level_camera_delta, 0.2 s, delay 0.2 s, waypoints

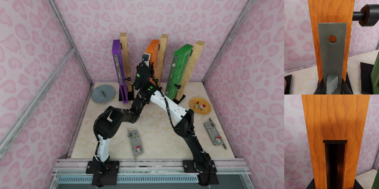R 46 453 618, 36 -8 93, 93 0 -37, 40. L 36 695 590, 37 -3 93, 93 0 -37, 20. Camera 883, 0 78 63, 100 0 0

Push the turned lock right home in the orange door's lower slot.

R500501500500500500460 L502528502496500503480
